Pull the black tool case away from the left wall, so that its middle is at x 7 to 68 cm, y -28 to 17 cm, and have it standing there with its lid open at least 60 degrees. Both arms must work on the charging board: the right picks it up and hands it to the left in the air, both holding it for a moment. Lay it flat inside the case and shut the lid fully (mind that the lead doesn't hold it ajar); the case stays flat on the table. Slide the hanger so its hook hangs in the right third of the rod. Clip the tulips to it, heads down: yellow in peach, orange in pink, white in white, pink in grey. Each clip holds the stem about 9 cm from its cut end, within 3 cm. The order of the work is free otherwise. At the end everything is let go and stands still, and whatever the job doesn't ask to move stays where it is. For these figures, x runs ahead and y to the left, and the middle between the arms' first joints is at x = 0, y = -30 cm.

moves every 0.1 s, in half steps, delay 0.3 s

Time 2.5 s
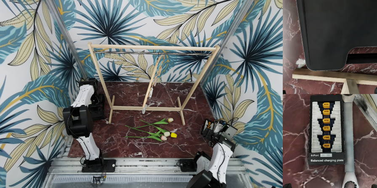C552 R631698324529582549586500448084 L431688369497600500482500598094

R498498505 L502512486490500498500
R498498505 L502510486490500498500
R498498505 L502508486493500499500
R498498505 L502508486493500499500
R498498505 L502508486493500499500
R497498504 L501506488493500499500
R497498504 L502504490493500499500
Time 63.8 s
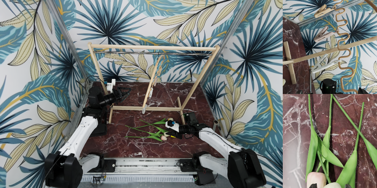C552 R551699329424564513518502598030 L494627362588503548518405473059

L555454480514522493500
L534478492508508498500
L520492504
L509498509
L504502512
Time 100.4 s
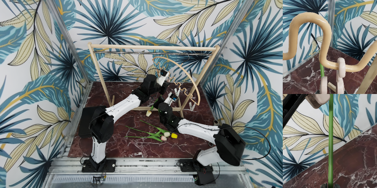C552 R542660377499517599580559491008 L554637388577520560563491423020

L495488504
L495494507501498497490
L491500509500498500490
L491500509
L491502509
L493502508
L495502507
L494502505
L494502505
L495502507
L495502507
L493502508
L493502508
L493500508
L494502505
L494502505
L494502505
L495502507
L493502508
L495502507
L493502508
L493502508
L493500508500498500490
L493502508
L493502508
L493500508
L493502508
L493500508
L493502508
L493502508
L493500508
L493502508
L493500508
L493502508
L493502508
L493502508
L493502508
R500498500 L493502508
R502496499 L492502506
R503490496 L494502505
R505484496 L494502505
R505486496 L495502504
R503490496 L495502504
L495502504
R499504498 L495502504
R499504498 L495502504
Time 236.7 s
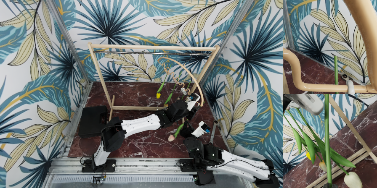C552 R579666335506515599577562486004 L590640347585516550552488416033

L505506484498504501484
L505506484498504501484
L505506484
L505508487
L505508487
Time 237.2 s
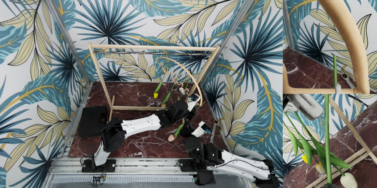C552 R580666335506514599577562486004 L590640346585516551552488416017

L504508489
L504508489
L504508489499504503490
L504510489
L502510490
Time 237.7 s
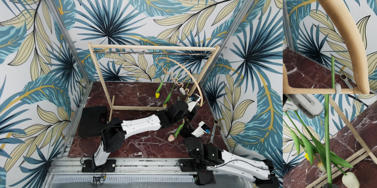C552 R580666335506514599577562486004 L590640345585515550552487416017

L502510490498504505490
L503510492498504505490
L502510490498504505490
L503510492500504504490
L502510490500504504490
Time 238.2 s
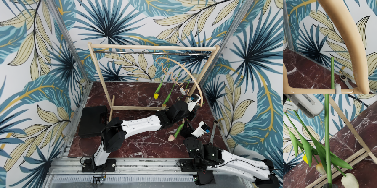C552 R580666335506514599577562486004 L590640345585515550552487416017

L503510492500504504490
L503510492498504505490
L503510492498504505490
L503510492500504504490
L503510492500504504490
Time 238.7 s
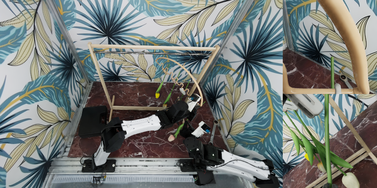C552 R580666335506514599577562486004 L590640345585515550552487416017

L503510492500504504490
L503510492498504505490
L503510492498504505490
L503510492500504504490
L503510492
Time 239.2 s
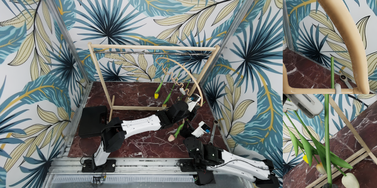C552 R580666335506514599577562486004 L590640345585515550552487416017

L503510492498504505490
L503510492498504505490
L503510492
L503510492
L503510492500504504490
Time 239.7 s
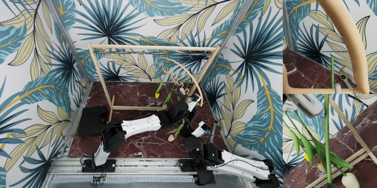C552 R580666335506514599577562486004 L590639345585515550552487416017

L503510492
L503510492
L503510492
L503510492
L503510492
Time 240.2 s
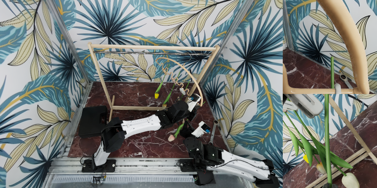C552 R580666335506514599577562486004 L590640345585515550552487416017

L503510492
L503510492
L503510492
L501510493
L501508493
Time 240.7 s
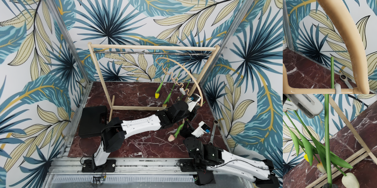C552 R580666335506514599577562486004 L590640345585515550552487416017

L501510493
L501510493
L501510493
L501508493
L501510493
L501508493
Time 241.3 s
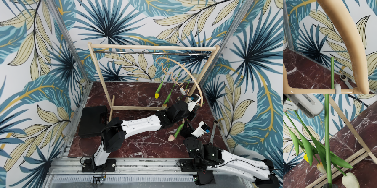C552 R580666335506514599577562486004 L590640345585515550552487416017

L502510495
L502510495
L502510495
L502508495
L502508495
R499498503 L500508496
R499496503 L499506498498500501490
R497490504 L500502500
R496484506 L499500503499498498490
R496478506
R494470505501500506500 L499500503
R491464504500498509500 L499498503
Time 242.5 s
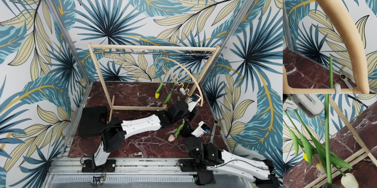C552 R580666335507515599578560486004 L590639345585515550552487415017

R491464504500498509500
R495470503500498509500
R496478502502498508500
R498484501501498506500
R498486501501498506500
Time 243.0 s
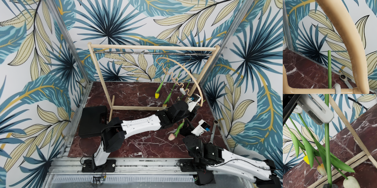C552 R579663336508515599579560485004 L590639345585515550552487415017

R496486502499498507500
R496486502499498507500
R496486502501498506500
R498486501502498508500
R498486501502498508500
R498486501500498509500
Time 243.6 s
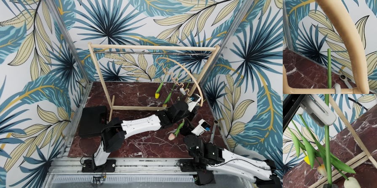C552 R579662336508515599579559485004 L590639345585515550552487415017

R498486501500498509500
R498486501500498509500
R498484501500498509500
R498484501501498511500
R498484501501498511500
R498484501503498510500
R498484501503498510500
R498484501501498511500
R498484501501498511500
R498484501501498511500 L499500503500500500524
R498484501501498511500 L497500504500500500524
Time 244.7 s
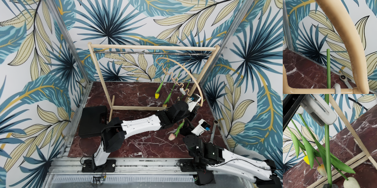C552 R579662336508515599580558485004 L590639345585515550552487416017

R498484501501498511500 L496500506500500500520
R496486502501496511500 L497492508
R494488501501496511500 L493490508502500495518
R494492501501496506500 L487490509502500495518
R496492500 L472486507502500495510
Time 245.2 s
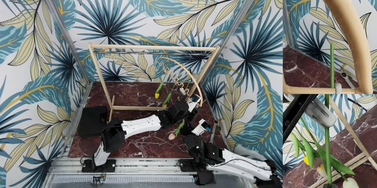C552 R580662336508515599579559484004 L590641345585517551553487416040

R498492501 L459472507503498492500
R498492501 L439444499505498488500
R500490500503500505500 L427414491507496483500
R503490501503502505500 L434414492508496485500
R504488500504504507500 L442420495508496485500
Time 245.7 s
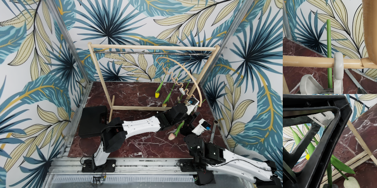C552 R579662336506516599579560486004 L588648343584523548552487415058

R504488500504504507500 L451428495507496488500
R504488500504504507500 L454438496506496490500
R504488500504504505500 L456436497507496488500
R504488500504504505500 L459434498507496488500
R504490500504504505500 L461438502507496488500
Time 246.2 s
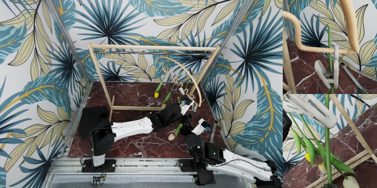C552 R578662336505516599579560486004 L580642340585521548552487415058

R503490501503504505500 L464438504507496488500
R503490501503504505500 L464440504507496488500
R503490501503502505500 L465442502507496488500
R503492501 L466442503507496488500
R503492501 L471442505507496488500
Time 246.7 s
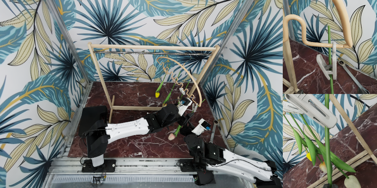C552 R579662336505516599578561486004 L576640338585522548551487415058

R503492501 L477444507507496488500
R503492501 L478448509507496488500
R503492501 L480448510507496488500
R501492502 L480448510507496488500
R500494500 L480448510507496488500
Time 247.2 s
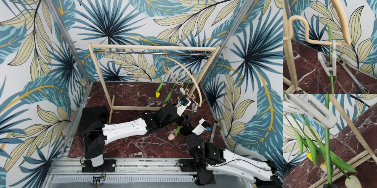C552 R579662336505516599578561486004 L574639337585522548551487415058

R500494500 L480448510507496488500
R500494500 L480448510506496486500
R500494500 L480446510506496486500
R500494500 L480450510507496488500
R500494500 L483456511507496488500
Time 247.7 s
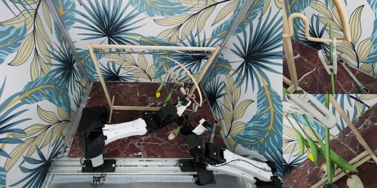C552 R579661336506516599577562486004 L574639337585522548551487415058

R500496500 L486460512505496488500
R500494500 L486462512506496490500
R500496500 L486460512505496488500
L486460512505496488500
L486460512505496488500
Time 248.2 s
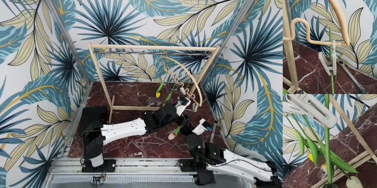C552 R579661336506516599577562486004 L573638336585521548551487415058

L486460512505496488500
L486460512505496488500
L487462511506496490500
L491472509505496491500
L495486509505496496500
L498498510
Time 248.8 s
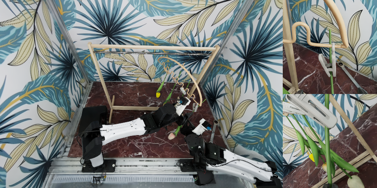C552 R579661336506515599577562486004 L573635336586519548551486415058

L498502510
L497504508
L497504508
L497504508
L497502508
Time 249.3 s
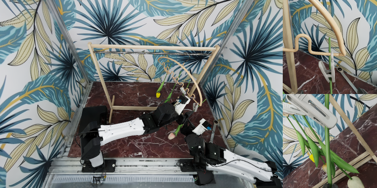C552 R579661336506515599577562486004 L572632336586515548550486415058

L497502508
L497502508
L497502508
L497502508
L497502508
L499502507
L498502505
L500502504
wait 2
R501502502500500500522 L492500497
R499502503500500500522 L482498491
R499506507499500498513 L462494476
R500512509 L445482465
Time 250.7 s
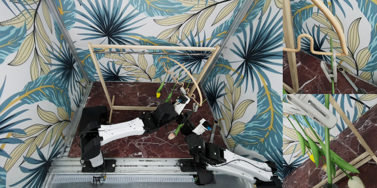C552 R579660336506515599577562486007 L572632337586515549551487415058

R499520512498500496520 L433474455
R494530510497496495520 L429472450
R491540509497494495511 L445484451
R490544507496494495500 L458500460496502506500
R490548503489494496500 L481514476495502507500
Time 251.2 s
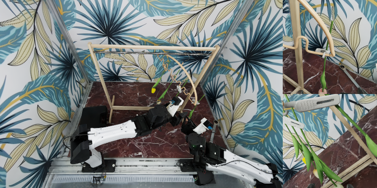C552 R580659337508513599575564485039 L562630333585513551552487416058

R487552497483494497500 L495528485495502509500
R484564490470496497500 L504530489495502509500
R481576480456496497500 L505526488495502509500
R480578472446496500500 L505516488496502506500
R484586463441496502500 L505514488496502506500
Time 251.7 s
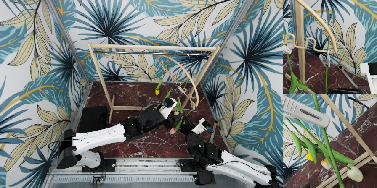C552 R580664338508516598575564484044 L554626328585511551552487416058

R493590454436500502500 L506514490495502504500
R497590448436500500500 L505514491495502504500
R503572456448500499500 L506512490495502504500
R507564454453502499500 L506512490495502504500
R507554454456502497500 L506512490497502504500
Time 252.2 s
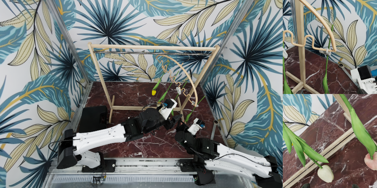C552 R574673334505543590575558468044 L554627328585513551552487416058

R502548454460502495500 L506512490
R504546458463500493500 L506512490497502504500
R508542462468502494500 L506512490495502504500
R513536467471502494500 L506512490495504504500
R511532468472502494500 L506512490497504504500
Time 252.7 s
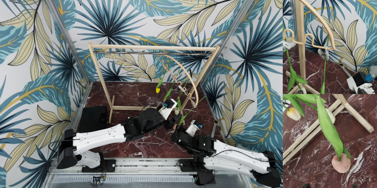C552 R572680328503563578574551456044 L554627328585513551552487416058

R511532468474502493500 L506510490
R511530472478502491500 L506510490
R513528476480502492500 L506512490
R514524478483502493500 L506510490
R514520480486502494500 L506510490
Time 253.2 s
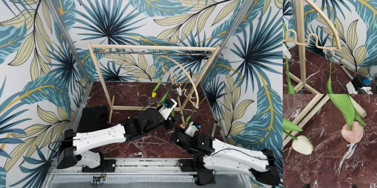C552 R570684325501572570573547450044 L554627328585513551552487416058

R516518483489502492500 L506512490
R515516486491502491500 L506510490
R515516486491502491500 L506510490
R516516488491502491500 L506512490
R516516488491500491500 L506510490
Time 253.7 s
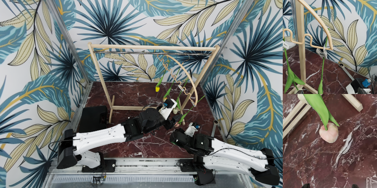C552 R570685323501575566573545448044 L554627328585513551552487416058

R516516488491500491500 L506512490
R516514488491502491500 L506510490
R516514488493502490500 L506510490
R516514488493502490500 L506510490
R517514489493502490500 L506512490
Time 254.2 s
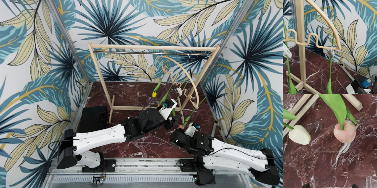C552 R570685323501575566572545448044 L554627328585513551552487416058

R517514489492500488500 L506512490
R517514489492500488500 L505510491
R517514489493502490500 L505510491
R517516489493502490500 L505512491
R517516489493502490500 L505510491
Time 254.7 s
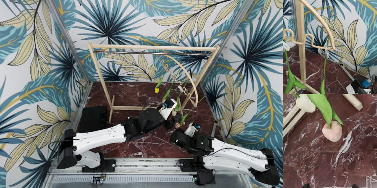C552 R570685323500575566572545448044 L554627328585513551552487416058

R517516489493502490500 L505510491
R517516489492502488500 L505510491
R517516489493502490500 L505510491
R515514490493500490500 L505510491
R513512491494500492500 L505510493
